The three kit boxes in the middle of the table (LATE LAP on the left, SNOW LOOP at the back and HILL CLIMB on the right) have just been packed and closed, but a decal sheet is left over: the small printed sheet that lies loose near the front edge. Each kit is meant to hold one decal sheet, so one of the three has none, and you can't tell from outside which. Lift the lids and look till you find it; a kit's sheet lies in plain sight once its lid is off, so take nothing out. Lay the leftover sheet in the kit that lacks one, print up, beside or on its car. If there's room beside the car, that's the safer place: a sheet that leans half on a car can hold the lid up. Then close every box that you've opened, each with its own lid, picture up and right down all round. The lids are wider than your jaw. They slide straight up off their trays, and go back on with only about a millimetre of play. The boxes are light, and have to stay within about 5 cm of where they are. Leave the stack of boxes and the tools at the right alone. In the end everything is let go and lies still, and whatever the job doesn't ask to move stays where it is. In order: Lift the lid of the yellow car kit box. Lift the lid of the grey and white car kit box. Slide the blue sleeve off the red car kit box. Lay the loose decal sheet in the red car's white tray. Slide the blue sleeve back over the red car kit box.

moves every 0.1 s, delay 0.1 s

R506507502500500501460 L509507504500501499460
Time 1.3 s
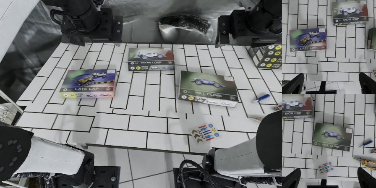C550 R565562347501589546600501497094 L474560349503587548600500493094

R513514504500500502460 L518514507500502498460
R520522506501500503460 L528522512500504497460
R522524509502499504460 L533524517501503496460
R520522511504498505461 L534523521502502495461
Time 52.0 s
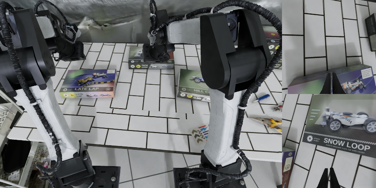C550 R507614395469582547595525519004 L434612400525582552597479486004

R469481475501505502500 L474493464497505497500
R470481476501505502500 L474494464496505496500
R471482476500505501500 L475493465496504496500
R472486476500505501500 L475493467497504497500
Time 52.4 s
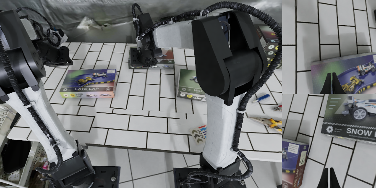C550 R495613387469583546595525519004 L422612391526583549597478487004

R472490475500505501500 L474493470498504497500
R474492475499505501500 L474494473498504497500
R479505479499506501500 L481508477499504496500
R486515485499506501500 L489523481498505496500
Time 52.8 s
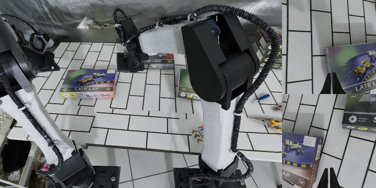C550 R483614380468583545595526519004 L410611382524584549597479488004

R491522490500506500500 L498534484497505494500
R495519496500505500500 L504535487496504494500
R496519500501504500500 L506533491498503494500
R498519501501504500500 L506527496500502495500
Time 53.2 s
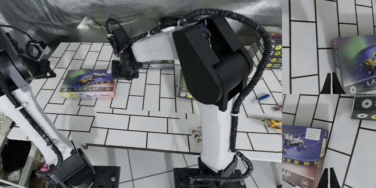C550 R479619376469584545595526517004 L407618378526585546597478486004

R500518501501504500500 L506524498500502495500
R500516500500503500500 L506523498500501495500
R500513500 L506521498499501495500
R500509500 L507518497499501495500
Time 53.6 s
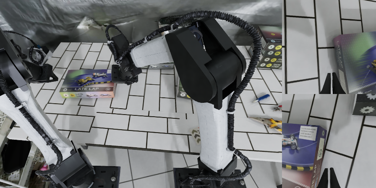C550 R478624376470584546595526516004 L407623378526585547597479485004

R500509499 L507517497499501495500
R500511498 L508518496499501495500
R500513498 L509519496498501494500
R501513498 L509518496498501494500
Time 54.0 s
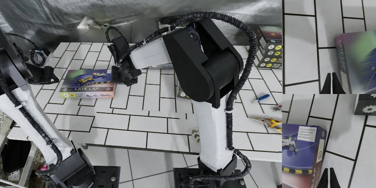C550 R478626377469583546595526516004 L407625378525584547597480485004

R502509498 L509516496498501494500
R502506498 L509513496498501494500
R502504498 L509511496498501494500
R502504498 L509511496498501494500
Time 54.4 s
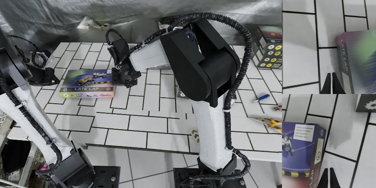C550 R477628377469583546595526516004 L406627378525584547597480485004

R503504497 L509511496498501494500
R503504497 L509511495498501494500
R503504497 L509511495498501494500
R503504497 L510511495498501494500
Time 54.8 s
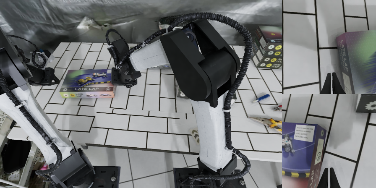C550 R477628377469583546595527516004 L406627378525584548597480485004

R503504497 L510511495498501494500
R502503498 L510510495498501494500
R502503498 L509510495498501494500
R502503498 L509510495498501494500
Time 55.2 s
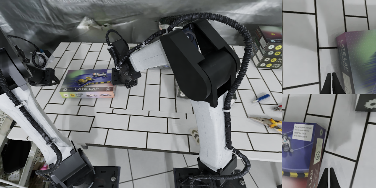C550 R478628377469583546595526515004 L406627378525584548597480485004

R502502498 L509509495498501494500
R501502498 L509510495498501494500
R501502498 L510509495498501494500
R501502498 L510510495498501494500
R502502499 L510510495498501494500
R502502499 L509509495498501494500
R502502499 L509509495498501494500
R502502499 L509509495498501494500
R502502499 L509509495498501494500
R501502499 L509509495498501494500
R501502498 L509509495498501494500
R501502498 L509508495498501494500
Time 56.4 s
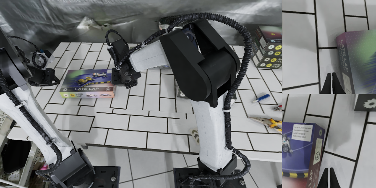C550 R478628377470583547595526514004 L407628378526584548597479484004

R501502498 L507507496498501495500
R501502499 L505504496498501497500
L503501496
L503501497
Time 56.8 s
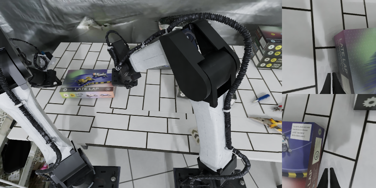C550 R478629377470583547595526514004 L408629378529583547596476484004

L503501497
R497501499500500500530 L507500497498500498530
R494501499500500500530 L511500497498500498530
R492501499500500500517 L514501497498500498517
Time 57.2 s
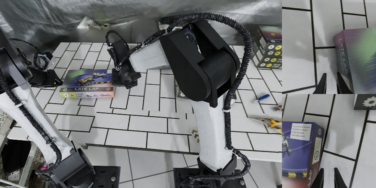C550 R478629376470583546596526514025 L408630378529583547596476484025

R492499501 L514499497
R487493503501499503500 L518496499499500497500
R480488502502497506500 L523494498499501495500
R472482502503494509500 L529492497498503492500
